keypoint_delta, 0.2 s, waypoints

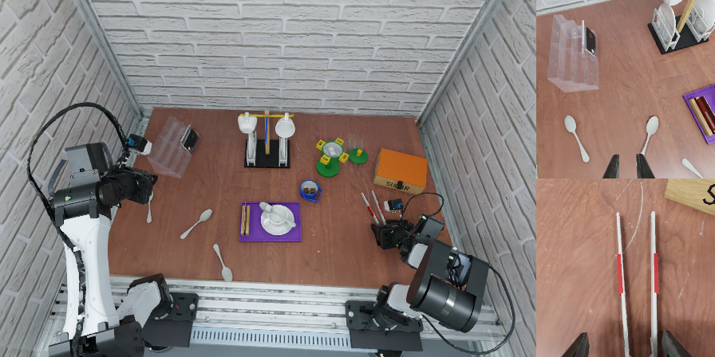R 357 907 402, -20 66 72, 97 4 23, 54. L -299 644 414, 23 70 67, 94 1 -33, 14. Camera 932, -1 84 54, 100 1 0

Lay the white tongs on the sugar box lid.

R500494529504498507514493506 L500500500504500498496500502
